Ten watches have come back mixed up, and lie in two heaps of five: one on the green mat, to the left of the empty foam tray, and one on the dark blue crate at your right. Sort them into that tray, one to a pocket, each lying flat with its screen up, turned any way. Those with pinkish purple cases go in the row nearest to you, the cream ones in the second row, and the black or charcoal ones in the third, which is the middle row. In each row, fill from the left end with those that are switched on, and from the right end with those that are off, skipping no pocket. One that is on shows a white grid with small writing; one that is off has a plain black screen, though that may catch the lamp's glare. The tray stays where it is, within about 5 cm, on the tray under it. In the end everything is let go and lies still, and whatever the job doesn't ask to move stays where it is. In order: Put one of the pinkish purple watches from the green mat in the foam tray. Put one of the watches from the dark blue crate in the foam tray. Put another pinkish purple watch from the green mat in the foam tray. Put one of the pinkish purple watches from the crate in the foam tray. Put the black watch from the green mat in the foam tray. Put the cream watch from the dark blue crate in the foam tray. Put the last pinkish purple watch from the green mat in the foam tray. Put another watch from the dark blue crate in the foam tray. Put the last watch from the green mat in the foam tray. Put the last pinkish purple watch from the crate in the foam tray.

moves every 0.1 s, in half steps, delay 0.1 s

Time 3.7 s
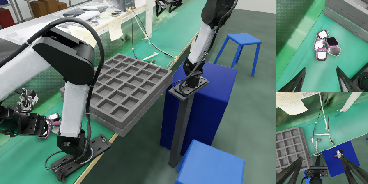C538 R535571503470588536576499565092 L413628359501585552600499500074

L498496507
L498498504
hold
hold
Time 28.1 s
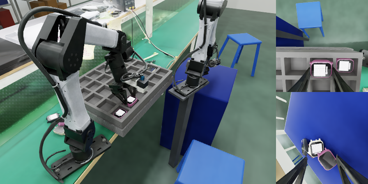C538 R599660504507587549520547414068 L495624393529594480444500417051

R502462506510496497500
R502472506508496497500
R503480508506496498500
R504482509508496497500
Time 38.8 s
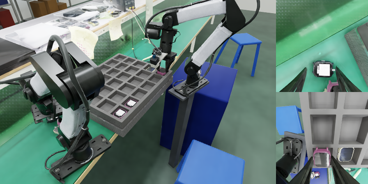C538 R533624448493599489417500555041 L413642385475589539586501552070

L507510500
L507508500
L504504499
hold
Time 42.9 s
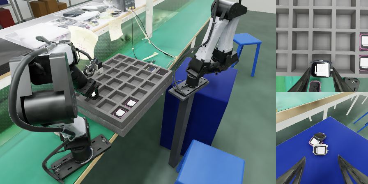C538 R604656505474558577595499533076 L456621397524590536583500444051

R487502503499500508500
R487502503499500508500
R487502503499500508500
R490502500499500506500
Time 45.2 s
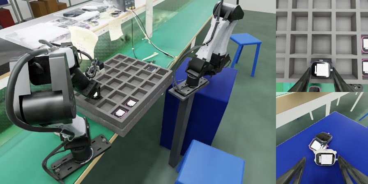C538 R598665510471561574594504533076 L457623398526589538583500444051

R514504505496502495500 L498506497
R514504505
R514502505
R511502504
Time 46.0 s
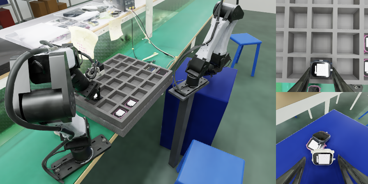C538 R600665510473563573595504532076 L457624398524590537583500445051

hold
R501498502502500499465 L500500500500500500514
R501498502502500499465 L500500500500500500509
R501498502502500499484 L500500500500500500505
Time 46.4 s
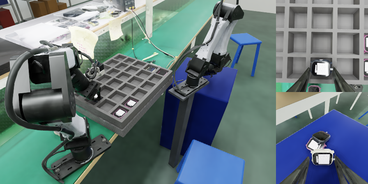C538 R600665510473563573595504532054 L457624398524590537583500445058

R501498502502500499492
R500498500502500499492
R500498500502500499492
hold
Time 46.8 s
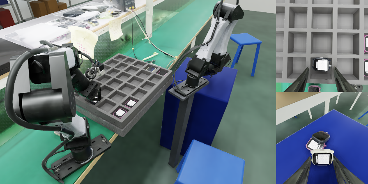C538 R600665510473563573595503532051 L457624398524590537583500445060

L495490494
L490482490
L465468474498474501500
L442452467501450502500
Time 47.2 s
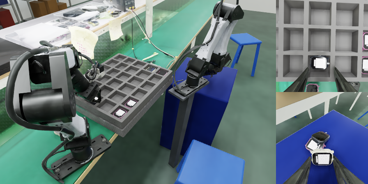C538 R600665511473562573595502532051 L457625395525591533584497446060

R498490494 L429448466504428505500
R497478490498498501490 L427454470500416507500
R493452480498494501490 L429466466496408505500
R495428476502490496490 L426472466495402504500
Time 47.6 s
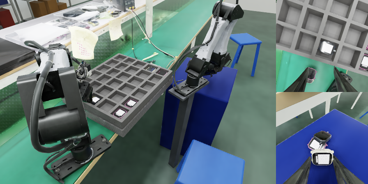C538 R598663508470564571594508533051 L447620386510593536598497482060

R504440489506492491490 L444476480498428504500
R508464501510494490490 L464478492501456504500
R504488502506496495490 L478478501504476505500
R501492502 L482478503504486505500
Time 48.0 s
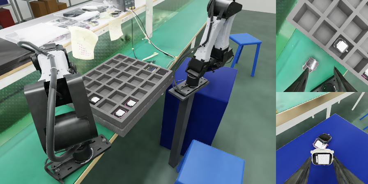C538 R599657507471564571593503536051 L442620383500594534599497510060

R500492500 L485478504506490505500
R500492500 L486478505506494505500
R501492502 L491484504505496504500
R502494503 L494490502
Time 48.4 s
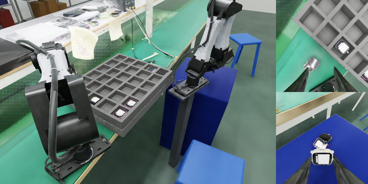C538 R599657507470564571593503536051 L441618384497593535599498513060

R502494503 L497496500
hold
hold
hold
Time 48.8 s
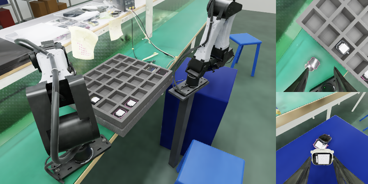C538 R599656507470563572593503537051 L440617384496593536599498514060

hold
R485466484497492500490 L479500486497472500500
R466432465493482498490 L459500469496442501500
R456404458499472488490 L440512458493420500500
R451400459503464480490 L428522452493412500500
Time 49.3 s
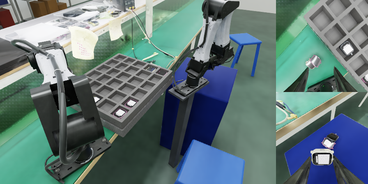C538 R591647500461566564590512542051 L435617380489593534594499535060

R434406450500456477490 L443542465494434499500
R419412443499450476490 L465562481494460499500
R409418441497442472490 L492564489492482496500
R403424438495438474490 L502554489491490494500
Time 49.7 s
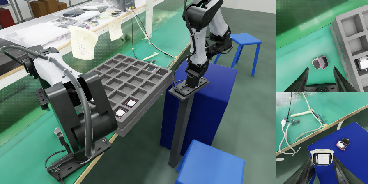C538 R577631490451568554581512558051 L428620378478593530581500558060

R403434436494438472490 L503536490494494495500
R405442434492442473490 L504530492494496495500
R414450437490450477490 L504526492495498496500
R424456440487462480490 L506526491495498496500
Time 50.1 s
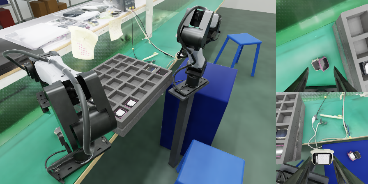C538 R558618479443575533554504584051 L427622378478593529580500561060

R438466452484472482490 L506526491495498496500
R448474459479482483490 L506524491495498496500
R454478462481490485490 L505518494
R455474464486492485490 L502510496
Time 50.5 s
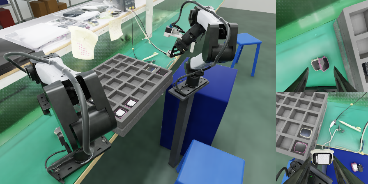C538 R544612468442580514528503596051 L428625377479594528579500561060

R453472468489492483490 L502506499
R449472473491492482490
R443470471493490480490
R436470469494488479490
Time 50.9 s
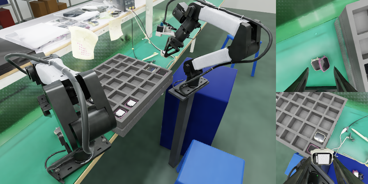C538 R535606459445584501509505600051 L428626376479594527579500562060

R419466456497482477490
R404462447503476478490
R390460435507468477490
R381460427513464477490
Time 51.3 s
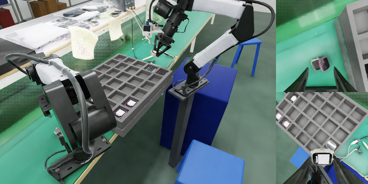C538 R519599446459590485482508598051 L428626376479594527579500562060

R376462416515460481490
R380468408517456479490
R384472400519454485490
R383480396520452487490
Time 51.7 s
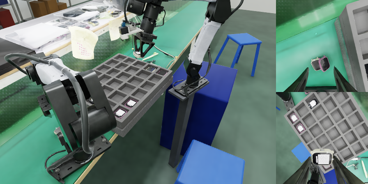C538 R502593431474594480459508591051 L428626376479594527579500562060

R391492390521452491490
R393502386521454494490
R406524383522456496490
R413540380520458497490
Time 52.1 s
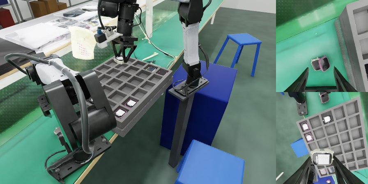C538 R484590410485597480437506577051 L428626376479594527579500562060

R427578387522460499490
R436608393520462500490
R458628429519470498490
R468634454516478501490
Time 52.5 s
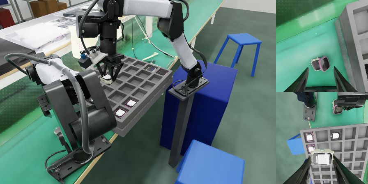C538 R474601391492598483422504562051 L428626376479594527579500562060

R487614487516488498490
R501598502516492495490
R504568502513494497490
R504550502512496499490
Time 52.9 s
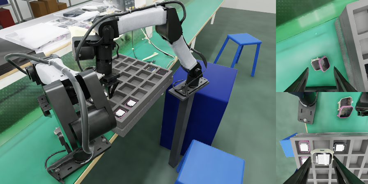C538 R471616387493599485418502557051 L428626376479594527579500562060

R503532500510496500490
R502522499508496501490
R502520499508496501490
R502520499508498501490
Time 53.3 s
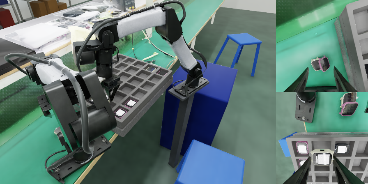C538 R471618388494599486418503557051 L428626376479594527579500562060

R502520499508498501490
R502518499508498501490
R502516499508498501490
R500512500506500501490
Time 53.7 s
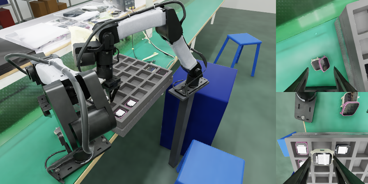C538 R472619387493599488417501556051 L428626376479594527579500562060

R500510503
R500508503
R500506500
R500506500
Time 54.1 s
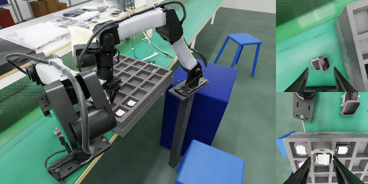C538 R472620388492599490417499556051 L428626376479594527579500562060

R500506500
R500504500
hold
hold
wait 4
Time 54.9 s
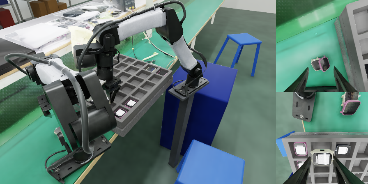C538 R472620388492599490417499556051 L428626376479594527579500562060

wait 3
R500502497
R500506497
R502512496
R503518498
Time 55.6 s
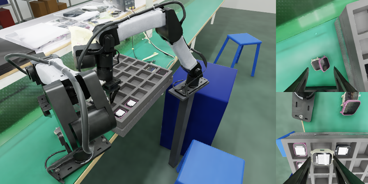C538 R471621387492599490417499556051 L428626376479594527579500562060

R506518498
R503514498
R503510498
R503506498
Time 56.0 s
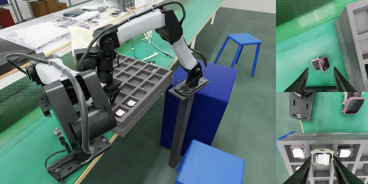C538 R471624387492599490417499556051 L428626376479594527579500562060

R504506499
R506504498
R503502498
R503500498
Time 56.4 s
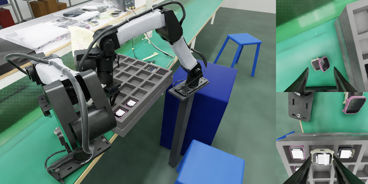C538 R471624387493599490417500556051 L428626376479594527579500562060

R503498498
R503498498
hold
R502498499
R502496499
R500496500
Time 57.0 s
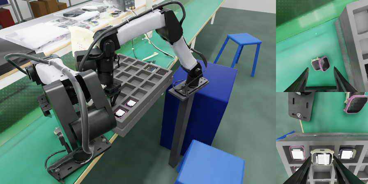C538 R472625387493599490417500556051 L428626376479594527579500562060

R500494500
R500494500
R500496500
R499494498
R500496500
R499496498
R500496500
R500496500
R500496500
R500496500
R500496500
R500496500
R500496500
R500496500
hold
R500496500500500500514
R500496500500500500509
R499496498500500500505
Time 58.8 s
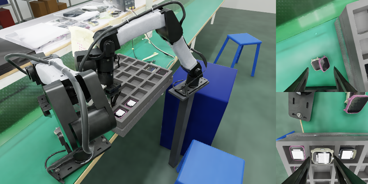C538 R472625387493599490417500556057 L428626376479594527579500562060

hold
R499496498
R499496498
R496496498
R502486506
R507476515498502501500
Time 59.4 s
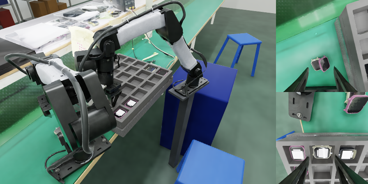C538 R472625387493599490417500556060 L428626376479594527579500562060

R531462554500514500500
R553450593502526499500
R577454630503542498500
R583466651504556495500
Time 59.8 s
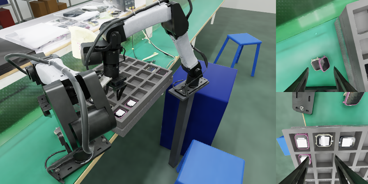C538 R480617397493599490422500563060 L428626376479594527579500562060

R589484656506566491500
R589494653507570490500
R595502651507576487500
R601504649509582486500
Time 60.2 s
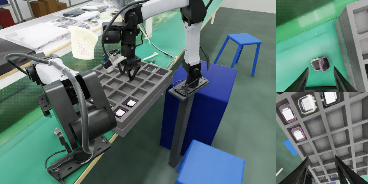C538 R493612419493599492444502583060 L428626376479594527579500562060

R606508648508586484500
R607510647508588484500
R609514646507592482500
R611518642507592482500
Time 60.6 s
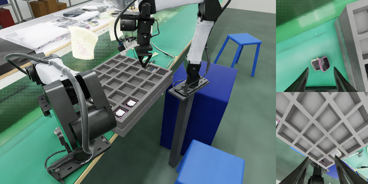C538 R512609446497600496494503600060 L428626376479594527579500562060

R616522638505592481500
R620524635503592480500
R624526629500590480500
R626528625497588480500
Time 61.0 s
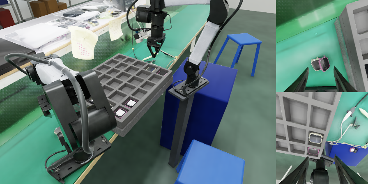C538 R527610467500600497541502591060 L428626376479594527579500562060

R629530620494584479500
R631536616490582477500
R632542613487578477500
R627540617488576481500
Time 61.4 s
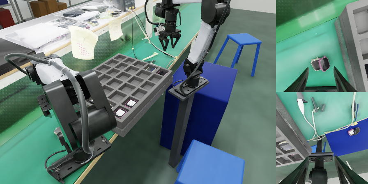C538 R547613487505600493582500557060 L428626376479594527579500562060

R627540620492572483500
R628546618492572486500
R629558610490570487500
R630568607490568487500
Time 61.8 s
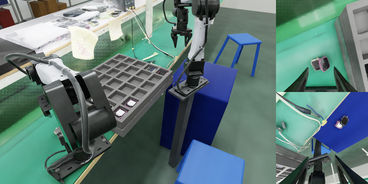C538 R570620509505599484599497512060 L428626376479594527579500562060

R626588595489564488500
R621604586489560488500
R602626558488552491500
R584640537490544493500
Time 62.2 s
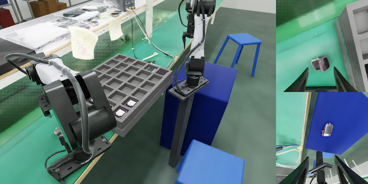C538 R588634526502598481598494479060 L428626376479594527579500562060

R553626507490530493500
R533608490489518496500
R517576477489510496500
R513564467485506497500
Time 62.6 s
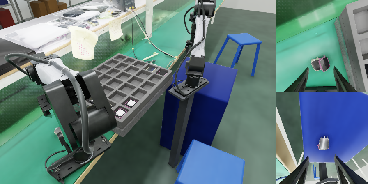C538 R593648530501598482595493469060 L428626376479594527579500562060

R512550466485506497500
R513542470486504498500
R513538470486504498500
R513536470486504498500
